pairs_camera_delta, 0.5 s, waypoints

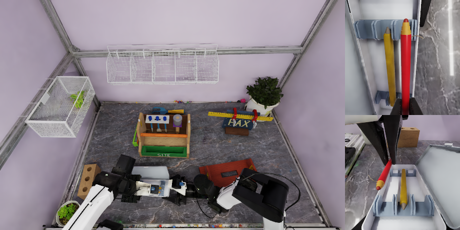R -28 330 782, -95 7 29, 12 -81 58, 67. L -134 328 758, 34 49 81, -8 87 -49, 7. Camera 872, -2 -64 -77

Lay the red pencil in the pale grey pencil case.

R: position x=+0 y=+0 z=+0 grip=-17 | L: position x=+6 y=-6 z=+1 rotation rx=+1.6 ry=+1.3 rz=-1.1 grip=-7
